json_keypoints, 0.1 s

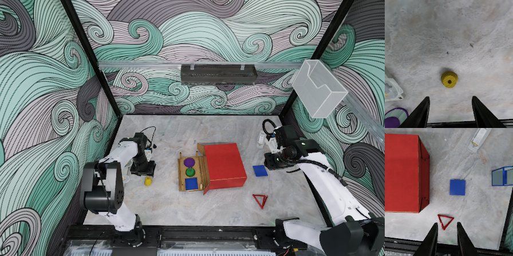R 260 -269 201, 34 4 -94, 13 -99 0, 27. L 262 304 68, -6 0 -100, -8 -100 0, 60. Camera -122 68 884, 65 1 -76, 1 -100 0
{"right": {"points": [218.6, -274.5, 313.5, 256.6, -246.2, 200.8, 262.8, -292.6, 201.0]}, "left": {"points": [268.6, 303.7, 187.7, 258.3, 263.7, 68.1, 264.9, 343.8, 67.7]}}

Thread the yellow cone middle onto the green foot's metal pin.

{"right": {"points": [218.8, -274.4, 313.3, 256.6, -245.7, 200.5, 263.0, -293.0, 200.7]}, "left": {"points": [268.6, 303.8, 178.4, 257.0, 263.9, 58.8, 264.2, 344.0, 58.5]}}
